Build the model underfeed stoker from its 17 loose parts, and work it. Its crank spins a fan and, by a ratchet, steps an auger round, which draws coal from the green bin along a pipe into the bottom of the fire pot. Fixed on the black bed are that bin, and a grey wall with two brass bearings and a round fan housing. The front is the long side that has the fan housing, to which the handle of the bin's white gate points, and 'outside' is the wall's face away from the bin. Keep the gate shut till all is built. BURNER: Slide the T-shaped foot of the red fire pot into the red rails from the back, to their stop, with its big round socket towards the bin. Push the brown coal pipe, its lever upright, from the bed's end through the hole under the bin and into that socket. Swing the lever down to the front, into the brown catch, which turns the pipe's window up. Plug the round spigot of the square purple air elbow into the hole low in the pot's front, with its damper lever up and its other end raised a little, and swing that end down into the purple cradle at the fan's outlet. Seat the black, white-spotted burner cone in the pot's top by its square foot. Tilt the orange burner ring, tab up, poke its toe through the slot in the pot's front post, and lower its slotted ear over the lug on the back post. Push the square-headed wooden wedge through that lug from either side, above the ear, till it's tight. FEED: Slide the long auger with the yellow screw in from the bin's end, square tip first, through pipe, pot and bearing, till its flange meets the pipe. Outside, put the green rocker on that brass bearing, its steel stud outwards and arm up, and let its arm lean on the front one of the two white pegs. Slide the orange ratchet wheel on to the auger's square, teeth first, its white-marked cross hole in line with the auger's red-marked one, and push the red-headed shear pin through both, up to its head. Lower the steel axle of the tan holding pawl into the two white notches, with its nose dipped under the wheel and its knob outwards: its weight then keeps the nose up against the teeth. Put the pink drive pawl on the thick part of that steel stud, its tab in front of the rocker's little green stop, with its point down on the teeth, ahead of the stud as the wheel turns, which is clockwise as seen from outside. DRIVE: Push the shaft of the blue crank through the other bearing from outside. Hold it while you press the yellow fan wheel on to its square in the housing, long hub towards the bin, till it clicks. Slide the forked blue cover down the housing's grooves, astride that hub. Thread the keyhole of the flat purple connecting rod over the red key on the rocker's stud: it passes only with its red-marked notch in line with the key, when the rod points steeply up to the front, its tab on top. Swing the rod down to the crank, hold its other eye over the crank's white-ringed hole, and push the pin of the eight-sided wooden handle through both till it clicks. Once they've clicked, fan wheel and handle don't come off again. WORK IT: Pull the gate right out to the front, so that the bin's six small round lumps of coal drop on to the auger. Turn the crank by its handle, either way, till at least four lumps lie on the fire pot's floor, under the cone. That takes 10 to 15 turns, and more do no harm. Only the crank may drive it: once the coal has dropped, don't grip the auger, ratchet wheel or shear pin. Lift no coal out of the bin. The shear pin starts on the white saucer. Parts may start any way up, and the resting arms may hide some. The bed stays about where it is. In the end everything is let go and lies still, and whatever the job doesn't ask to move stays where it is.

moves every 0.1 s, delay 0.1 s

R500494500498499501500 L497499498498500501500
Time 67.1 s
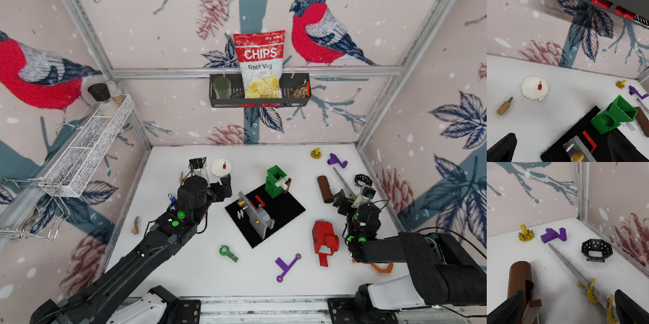C550 R609675358538522590591506460089 L478641354524536590594468487089

R500488500495498501500 L494498496496501503500
R498472499491496503500 L486493492492502506500
R497459501487495504500 L479485489489503507500
R497471500486496504500 L481480490492503506500
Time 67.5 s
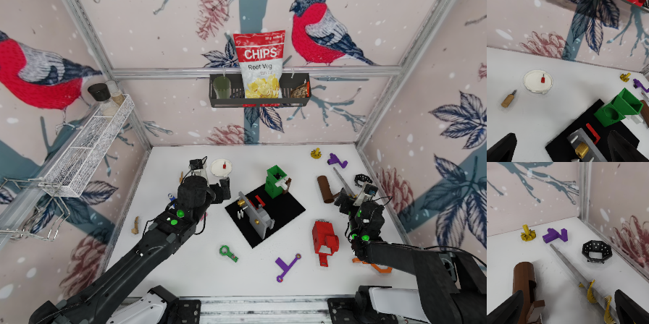C550 R609668358536524590592506461089 L476643353524543587595470489089

R493485493479494505500 L480483485489504507500
R489499487472492506500 L479490481485505509500
R490496486475493506500 L480492483485504508500
R485481484479491506500 L477491481483504507500
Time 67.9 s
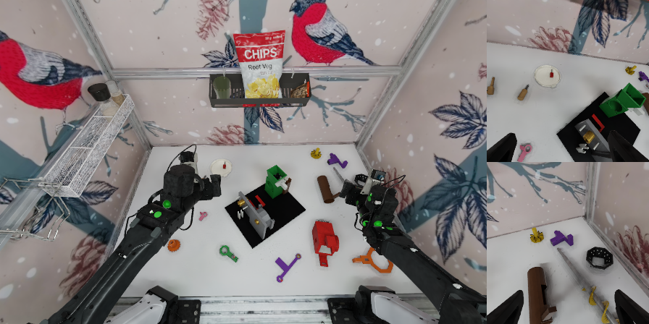C550 R607656358530537588594504466089 L469637350522553582596474491089

R480481480478490507500 L475495478480505507500
R483488481480492506500 L479498481482504506500
R478484478481491507500 L478497478480504504500
R474484475480489508500 L477498475477504503500
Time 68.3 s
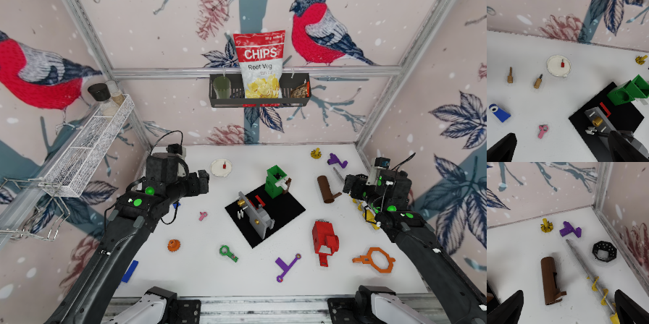C550 R603648356521552583596504473089 L461633346520565573597477494089

R476486478483490507500 L480497479481503502500
R473483478483489508500 L481496477482503500500
R470488475480488508500 L482497473480504498500
R475492478482490507500 L484496479484502498500
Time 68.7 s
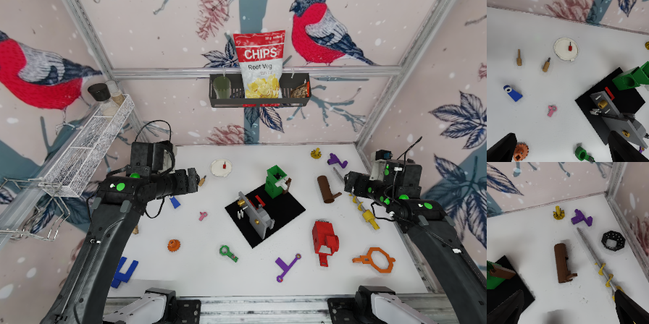C550 R596641351510564576598507481089 L454630342519577561597477498089

R474487477483490507500 L490497482487503498500
R475489475483491507500 L496501482489504498500
R475488478484491507500 L495499486492503498500
R477488478485492507500 L497498491495502499500
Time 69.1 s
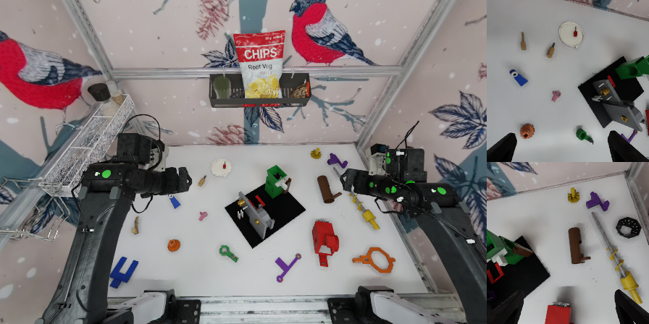C550 R589635347499575567599511489089 L449629338521584551597475501089

R481491479486493506500 L500498493497502500500
R483493481488493505500 L501497496
R485494483490494504500 L501497497
R487494485492495504500 L501496498
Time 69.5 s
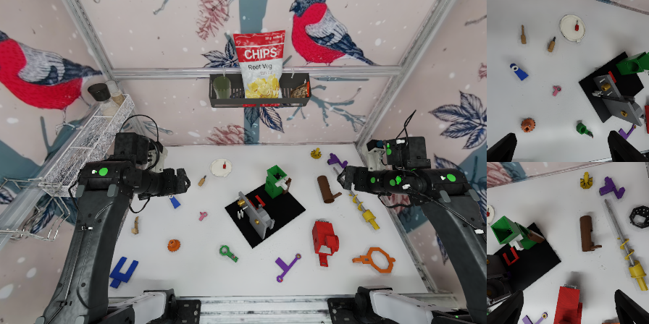C550 R584632343490582557599516494089 L449629337521585548597475502089

R489494488493496503500 L501496498
R490493489494496503500 L501496499
R490493490495496503500 L501496499
R490492490495496503500 L501495499
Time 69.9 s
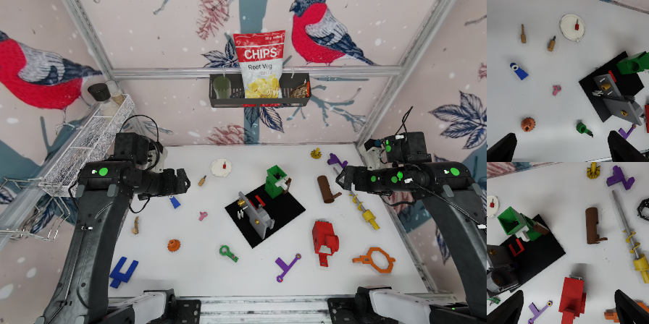C550 R582630341487584552598517496089 L449629336521585548597475502089

R490493491495497503500 L501496499
R492495492496498502500 L501496499
R494497493497498502500 L501496499
R496498494 L501496499
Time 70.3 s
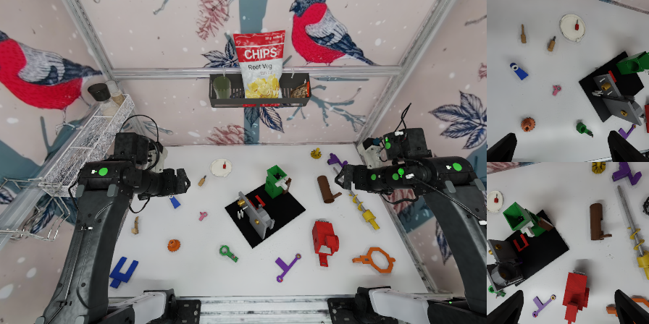C550 R580629340485586549598518498089 L449629336521585548597475502089

R497497496 L501496499
R497496497 L501496499
R497496497 L501496499
R497496497 L501497499
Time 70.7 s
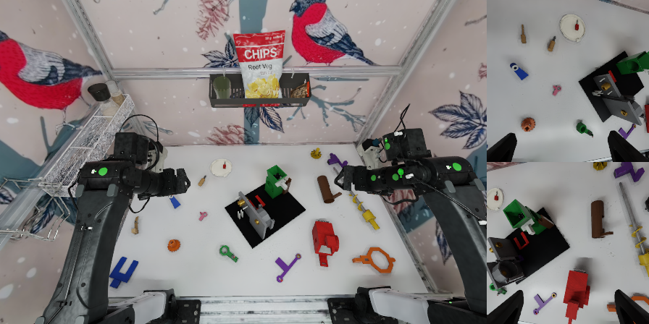C550 R580630339484586548598519498089 L449629336521585548597475502089

R498496497 L501498499
R498496497
R497496497
R498496497
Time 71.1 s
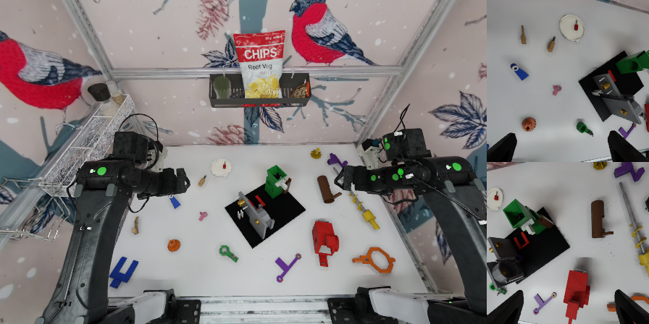C550 R580630339484586548598519498089 L449628336521585548597475501089

R498496497
R498496497
R498496497
R498496497
R498496498
R498497499
hold
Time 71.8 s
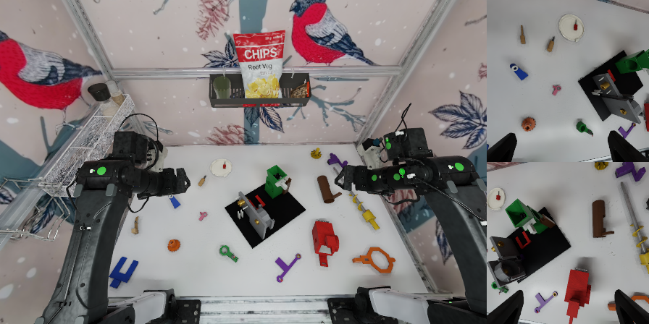C550 R579628339483586548598520498089 L449628336522585547597475501089

hold
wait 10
L503503499502503501500
L506505498504505504500
L514509495507511506500
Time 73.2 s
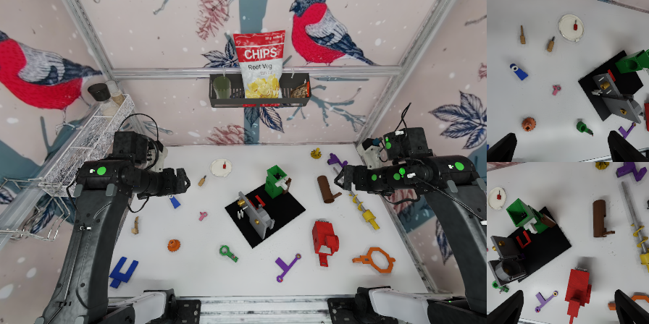C550 R579628339483586548598520499089 L449629336522585547597475499089

L521510493509516508500
L524509493512519510493
L525509495514520511493
L525510496514520512492
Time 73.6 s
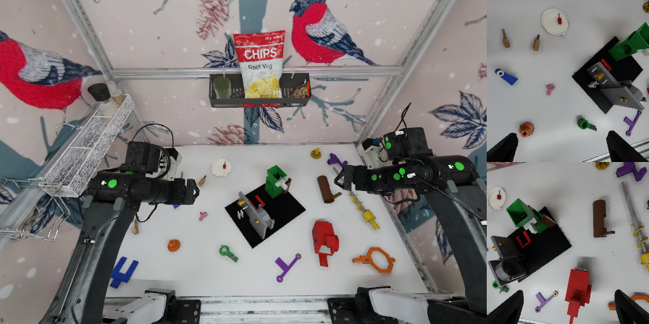C550 R579628339483586548598520499089 L457632332527584548596480481084

L525510498515520512500
L524509499516520511494
L524509499517520511500
L525508498517520510495
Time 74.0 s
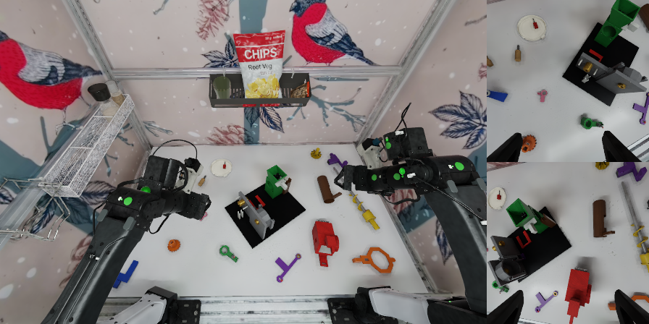C550 R579628339483586548598520499089 L466637328531581549590493456076

L527507498518520510500
L528507499518520509494
L528508499519520508500
L529508499520519507494
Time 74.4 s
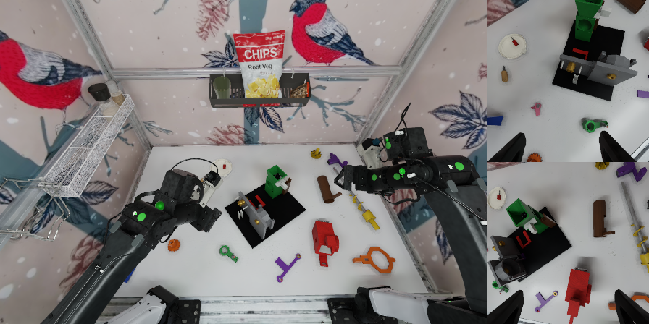C550 R579628339483586548598520499089 L476642324537578551576507435070

L530507499520519507500
L532506499521519506495
L533505500522518505500
L534507499522518505494
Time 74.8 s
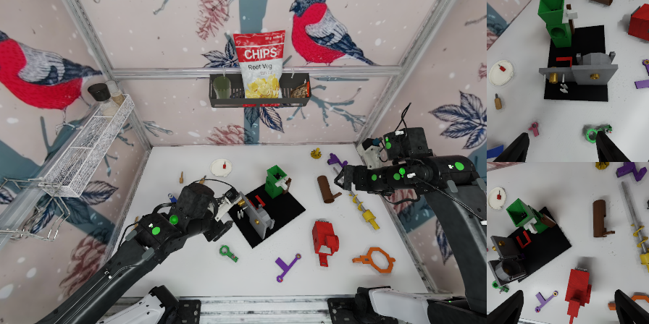C550 R579628339483586548598520499089 L486647321544574552556522421064

L535506498522518504500
L537506498523517503494
L539508498523517503500
L527503502518510501500
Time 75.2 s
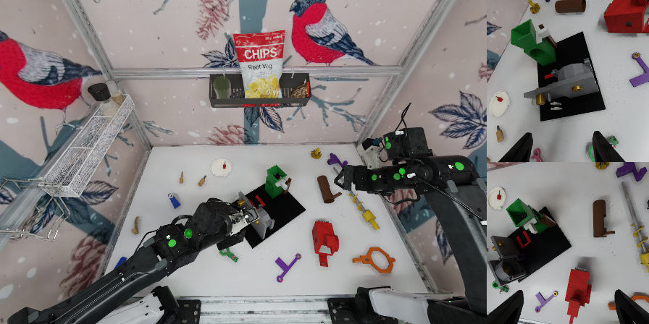C550 R579628339483586548598520499089 L497653317552568552535539415057

L528503503518509500500
L531503501520510499500
L526504501517508499500
L529506498517509500493
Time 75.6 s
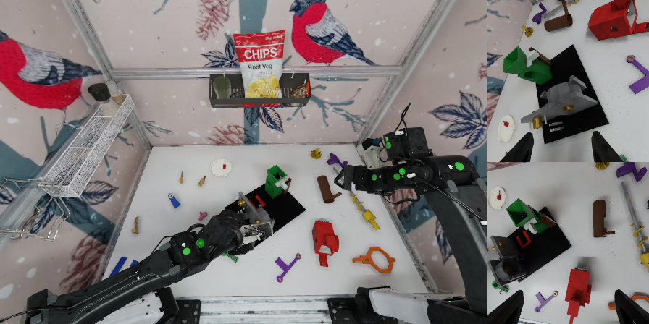C550 R579628339483586548598520499089 L506656315558562553520552417056

L532503498519509498493
L528502499517507498500
L531505496518508498500
L533503497520507497500
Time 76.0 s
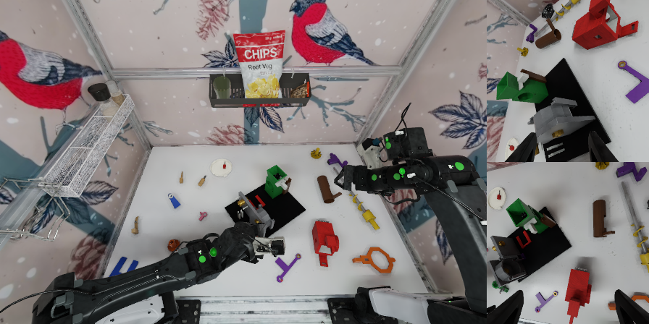C550 R579628339483586548598520499089 L517661312564556553507564424050

L531502497518507496500
L533503496519506496493
L535500497520506495493
L535500495520505495500
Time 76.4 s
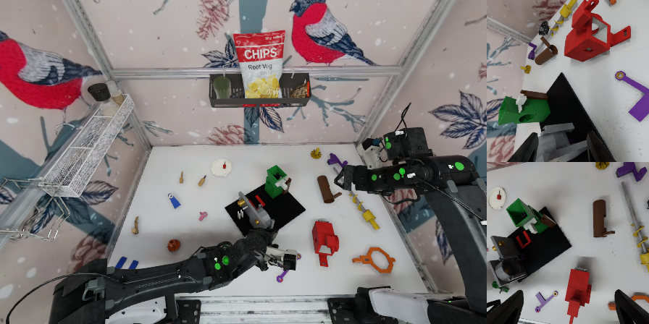C550 R579628339483586548598520499089 L526665310568550553498574433045

L537500494519505494500
L537495495520503493500
L541493495520503492500
L529486498516501491500
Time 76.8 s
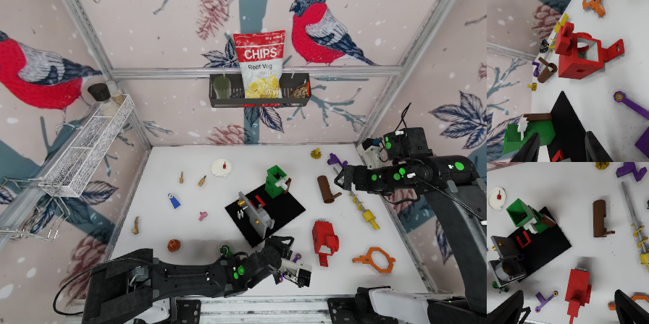C550 R579628339483586548598520499089 L538672306573543553490584446043

L531481500516500489493
L534480499516500489493
L539487496516500490500
L531491496514500492500
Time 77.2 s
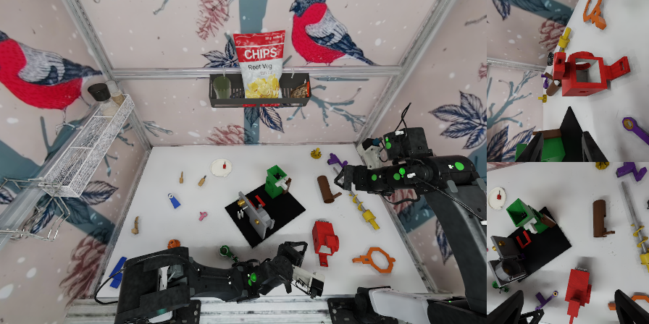C550 R579628339483586548598520499089 L549673304577533555490591459037

L524489500512499492500
L520487503510498492500
L519488504508497492500
L515491503506498493500
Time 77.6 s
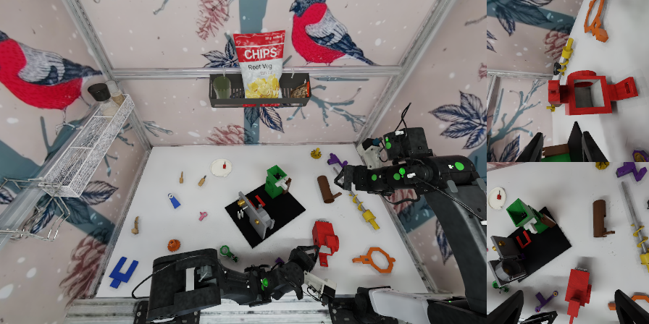C550 R579628339483586548598520499089 L558674303579526556490595469037

L512493502505498494500
L509493502504498495500
L506492502503497495500
L506493502502498495500
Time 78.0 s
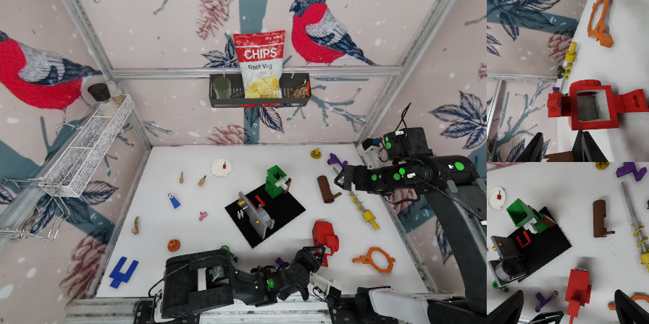C550 R579628339483586548598520499089 L562675304579523557491596474037

L506494504501499496500
L508495505500500496500
L507495504500500497500
L505497502
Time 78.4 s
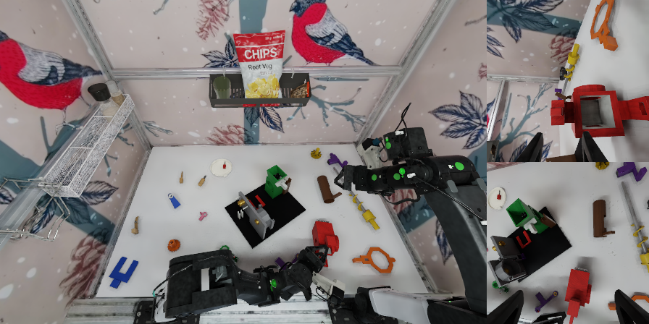C550 R579628339483586548598520499089 L565673304580521557493597475037

L502499502
L500501502
L499502502
L499502502
L499502502
L499502502
L499502502
L499501502
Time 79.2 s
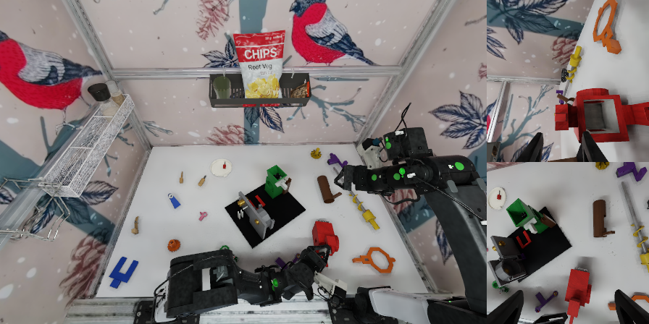C550 R579628339483586548598520499089 L565673304580521556493597475037

L499499502
L499498502
L499498502
L499498502
L502498504
L505498506
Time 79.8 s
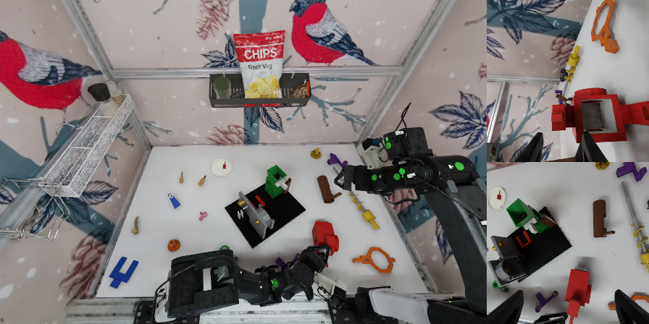C550 R579628339483586548598520499089 L565674304580521556492597475037

L510498509499499497500
L513497511499499497500
L513496510499499497500
L510497508
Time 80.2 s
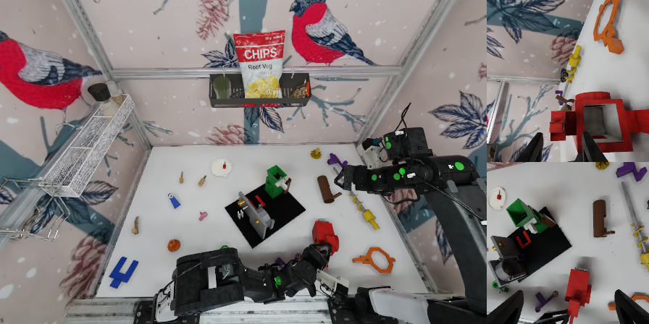C550 R579628339483586548598520499089 L569674307580520557494597475037

L508499506
L507500506
L508501506
L507502506
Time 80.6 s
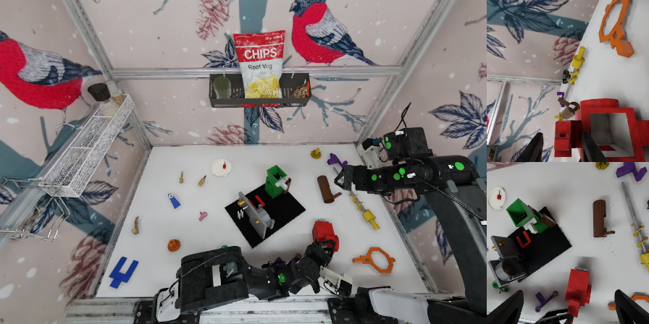C550 R579628339483586548598520499089 L571674308580518557495597475037

L506502505
L504503505
L503503504
L502502503
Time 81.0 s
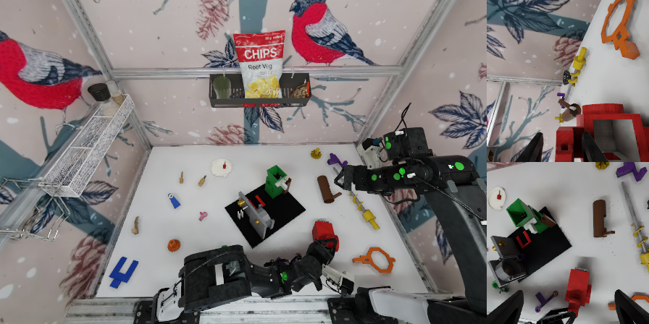C550 R579628339483586548598520499089 L573674309580518557496597475037

L501502502
L501502501
hold
hold
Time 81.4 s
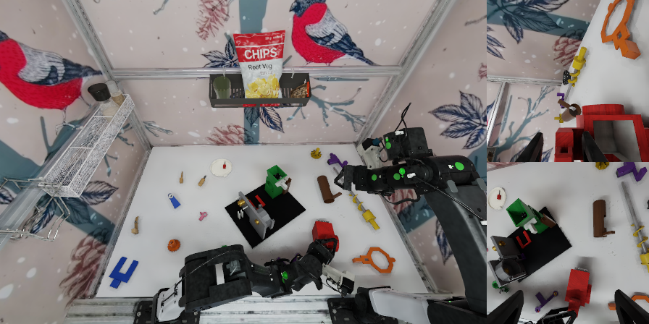C550 R579628339483586548598520499089 L573674309580518557495597475037

hold
hold
L500501501499500500463
L500500501499500500463
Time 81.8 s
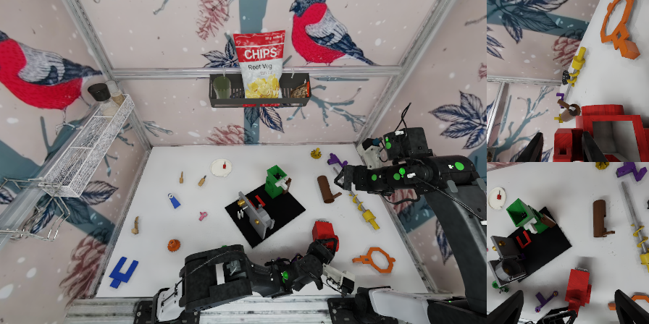C550 R579628339483586548598520499089 L573674310580519557495597475016

L500500501499500500485
L500498501500500499486
L500499501500500499486
L500498501500500499486
L500498501
hold
hold
L500498501
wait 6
L500487500500500497490
L500476501501500496490
L500466501501499495490
